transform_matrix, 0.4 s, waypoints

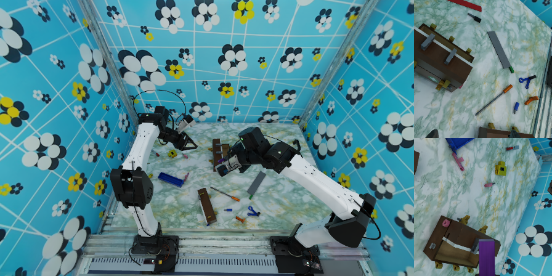R 270 -2 286, 39 58 -71, 60 43 68, 10. L 361 145 272, 7 -79 -61, -81 -40 42, 55. Camera -118 69 883, 64 1 -77, 1 -100 -1
right matrix: -0.699 0.602 0.387 0.270 0.691 0.426 0.584 -0.002 0.187 0.675 -0.714 0.286; gripper: 0.010
left matrix: 0.578 -0.813 0.073 0.361 -0.469 -0.403 -0.786 0.145 0.668 0.420 -0.614 0.272; gripper: 0.055

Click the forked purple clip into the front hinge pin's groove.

right matrix: -0.664 0.467 0.583 0.322 0.747 0.381 0.546 -0.010 0.033 0.798 -0.602 0.332; gripper: 0.000
left matrix: 0.527 -0.847 -0.077 0.355 -0.432 -0.189 -0.882 0.103 0.732 0.498 -0.465 0.292; gripper: 0.044
